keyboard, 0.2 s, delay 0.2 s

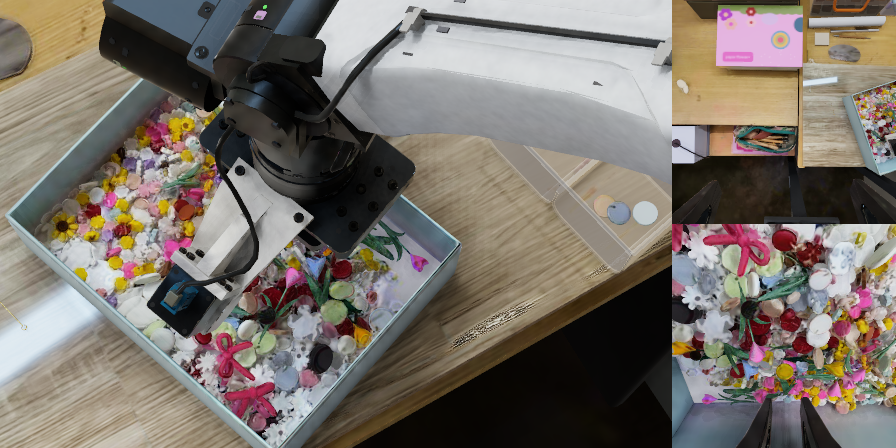R -21 800 278, -2 100 4, -77 -4 64, 22. L -284 531 86, -24 89 39, 86 1 51, 95. Camera 844, 0 95 31, 100 0 0

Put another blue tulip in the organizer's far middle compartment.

R> f1 s1
